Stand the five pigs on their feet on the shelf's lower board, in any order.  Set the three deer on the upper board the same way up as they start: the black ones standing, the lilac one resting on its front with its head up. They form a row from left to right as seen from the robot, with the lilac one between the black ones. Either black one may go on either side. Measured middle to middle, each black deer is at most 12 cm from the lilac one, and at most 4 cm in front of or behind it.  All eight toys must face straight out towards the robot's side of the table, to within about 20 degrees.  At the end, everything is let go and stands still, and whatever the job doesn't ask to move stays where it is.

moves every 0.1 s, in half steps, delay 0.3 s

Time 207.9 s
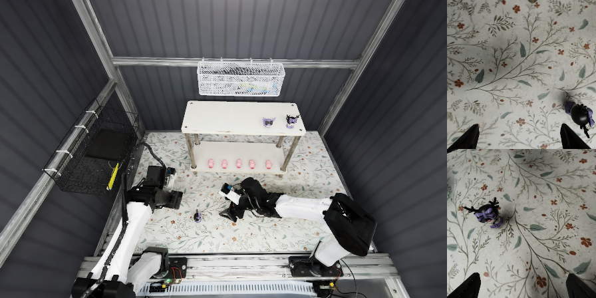C550 R502700336423561515530515594082 L449688339508590542598501479078

R458488480518484520500
R461486482517486519500
R462490480517486519500
R467494480514488516500
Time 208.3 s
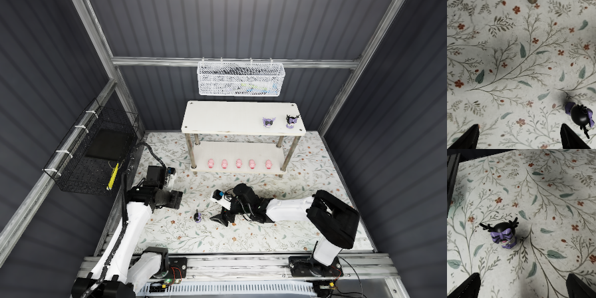C550 R493700333416553514522509597082 L449688339508590542598501479078

R471490485513490514500
R475488487513492514500
R475488489512492512500
R476490491512492512500
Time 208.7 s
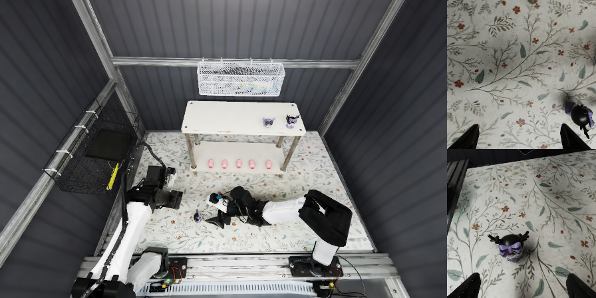C550 R488701330413548512517505598082 L449688339508590542598501479078

R476490491512492512500
R480488494511494510500
R484486494509494509500
R489484496509496509500
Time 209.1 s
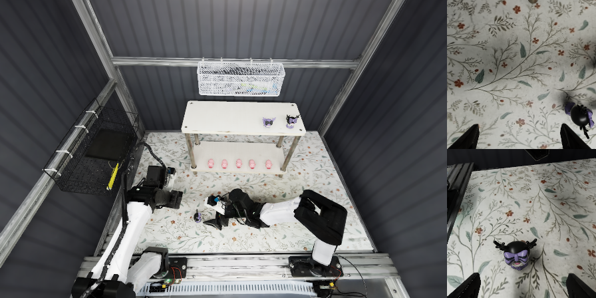C550 R485701329411545511514503599082 L449688339508590542598501479078

R492486497508496507500
R492490497507496506500
R494492496506496504500
R494494496504498505500
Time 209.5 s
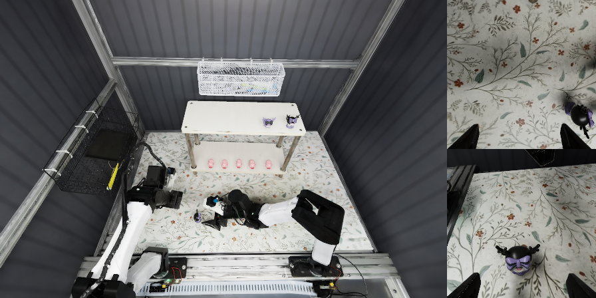C550 R484701329410543511513502599082 L449688338508590542598501479078

R497496497
hold
hold
hold
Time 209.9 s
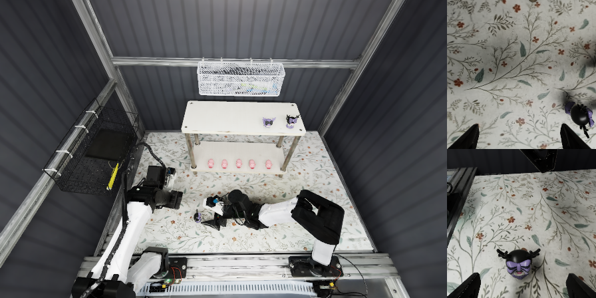C550 R483699328409541511512499599082 L449688338508591542598501479078

R502504499
R504504498
R504504498
R504504498
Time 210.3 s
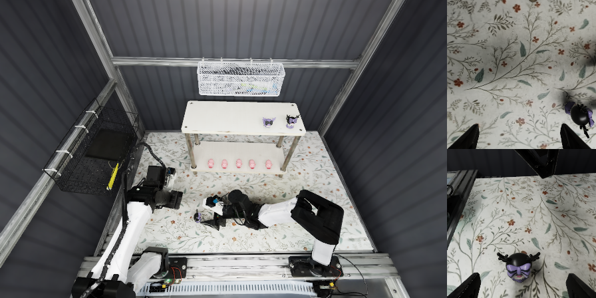C550 R483699328409540512512499599082 L449688338508590542598501479078

R504504498
R504504498
R492518497
R483530497499498498500
R472546497
R461544500501496502500
R455528507503498507500
R454518510504498509500
R462506508504500509500
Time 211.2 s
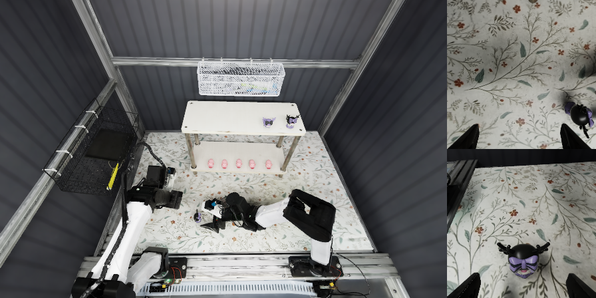C550 R482707327411544509511501599082 L449688338508590542598501479078

R467500509504500509500
R475494507503502507500
R480490509503502507500
R484488509502502505494
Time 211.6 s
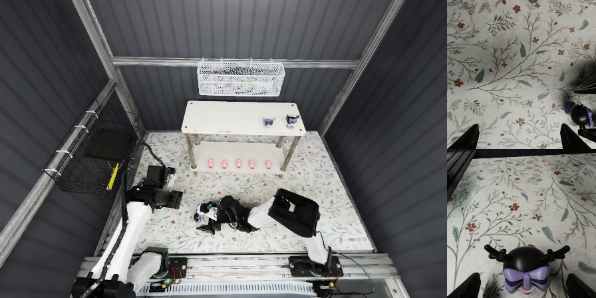C550 R477714327410544508509501600082 L449688338508590542598501479078

R486488508502504505494
R488488508502504505489
R490490507502502504489
R490490507502502504489
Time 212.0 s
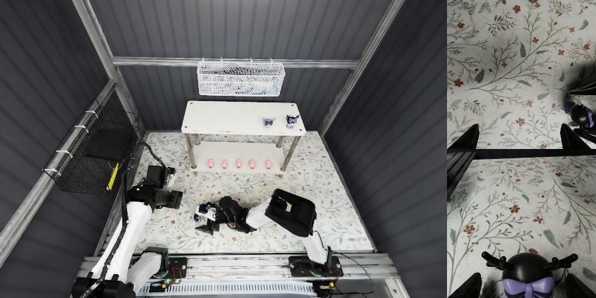C550 R476714327410542508508500600077 L449688338508590542598501479078

R493492508501502502489
R496494506501502502489
R499498503500502500489
R498500501500502500489
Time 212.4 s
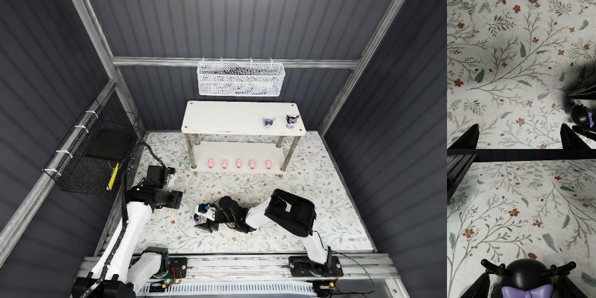C550 R474713328409541508509499600060 L449688338508590542598501479078

R500500500500500500489
R500500500500500500489
R500500500500500500489
R500500500500500500489
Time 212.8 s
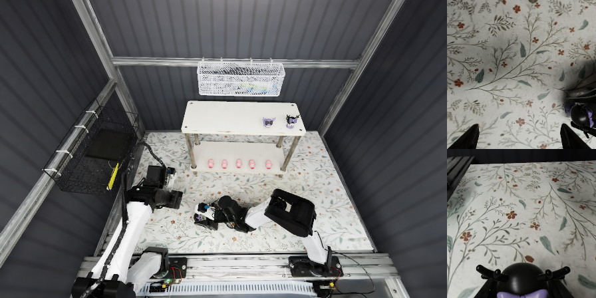C550 R474713328409541509510499600043 L449688338508590542598501479078

R500500500500500500489
R500500500500500500494
R500500500500500500494
R500488500500500500494
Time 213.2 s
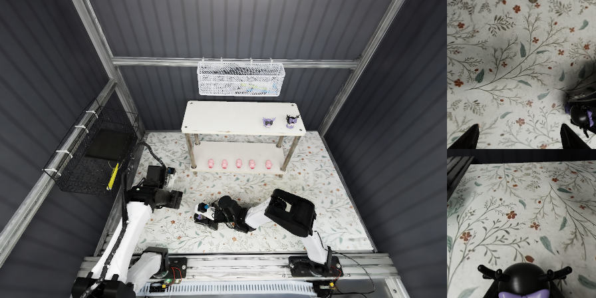C550 R474713328409541509510499600036 L449688338508590542598501479078

R500478500500500500504
R505438515500506500500
R510400531500512500500
R518362553501522502500
R522342569502528504500
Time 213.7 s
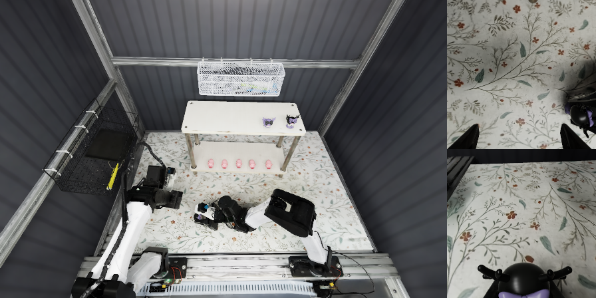C550 R474713328410542509510500599036 L449688338508590542598501479078

R533352584500534500500
R543372586496538495500
R550384581494538492500
R553384577491540491500
